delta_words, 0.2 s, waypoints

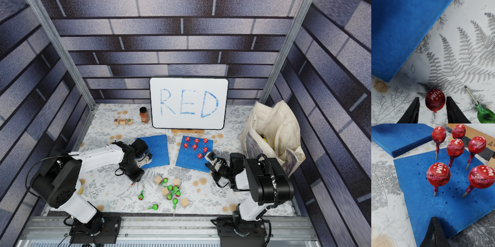R 109 842 417, -67 50 55, 61 -5 79, 0. L -248 846 352, -2 100 -2, 77 0 -64, 36. Camera 873, 0 77 64, 100 0 0

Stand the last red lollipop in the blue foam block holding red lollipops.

R right 2 down 16 near 12 tipnear 5 cw 1 tipright 1 L right 1 down 9 ccw 1 close 1
